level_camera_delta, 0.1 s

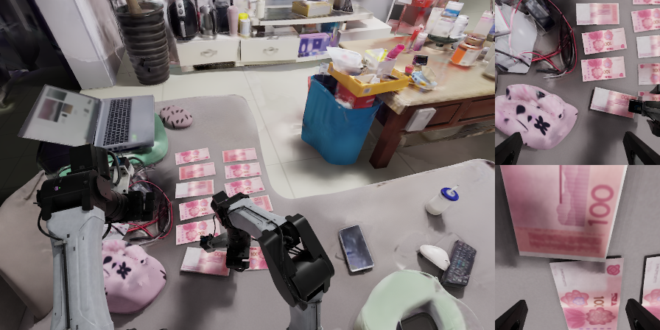R -37 783 363, 4 100 -5, 6 5 100, 89. L -292 532 360, -3 89 45, 100 -1 9, 95. Camera 831, -2 72 70, 100 2 0

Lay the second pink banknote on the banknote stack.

R527498504504491503501 L500500500
